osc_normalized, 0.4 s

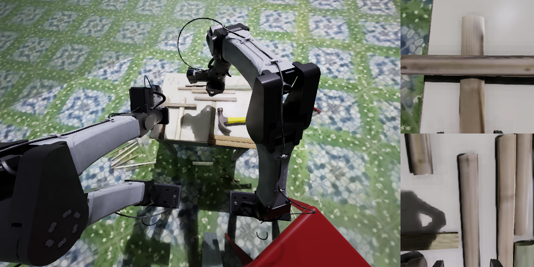R 439 2 77, 7 19 -98, 100 -3 7, 36. L 336 218 37, 58 6 -81, 3 -100 -5, 37. Camera 60 -3 560, 34 7 -94, 9 -99 -4

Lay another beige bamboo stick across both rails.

[0.019, -0.056, -0.135, -0.076, 0.044, -0.003, 0.21, -0.479, 0.273, 0.276, 0.004, -0.019, -0.010, 0.17]
